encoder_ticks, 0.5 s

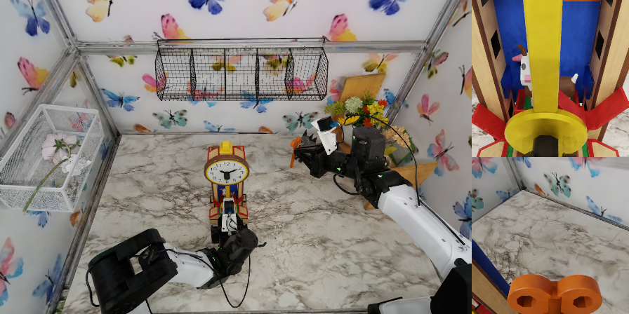R joints 10 80 65 -8 -35 1, 391 -115 290, 61 72 -32, 69 -69 -23, 7. L joints -59 97 31 36 -57 -26, 307 82 107, 97 4 -25, 4 -100 0, 17. Camera -120 62 867, 65 0 -76, -1 -100 0
2158,2958,2791,1959,1652,2056,7,1376,3148,2403,2456,1395,1752,17

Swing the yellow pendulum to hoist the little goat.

2158,2958,2791,1959,1652,2056,0,1384,3140,2396,2456,1406,1756,17
